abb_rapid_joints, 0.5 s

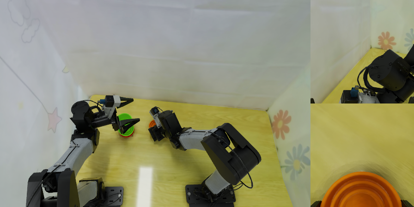R joints 35 94 32 15 0 0, 307 -17 25, 57 39 -72, 57 -82 0, 76. L joints 2 70 27 42 76 0, 270 76 246, 28 -96 0, -96 -28 2, 91. Camera -86 5 852, 54 -2 -84, -2 -100 1
T_ROB_R: MoveAbsJ [34.7,93.7,32.1,15.2,0.0,0.1], vmax, fine, tool0;
T_ROB_R: g_MoveTo 76.3;
T_ROB_L: MoveAbsJ [2.0,69.8,26.8,42.1,75.5,-0.1], vmax, fine, tool0;
T_ROB_L: g_MoveTo 91.4;

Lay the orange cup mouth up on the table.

T_ROB_R: MoveAbsJ [34.7,93.7,32.1,15.4,0.0,0.1], vmax, fine, tool0;
T_ROB_R: g_MoveTo 92.2;
T_ROB_L: g_MoveTo 92.2;
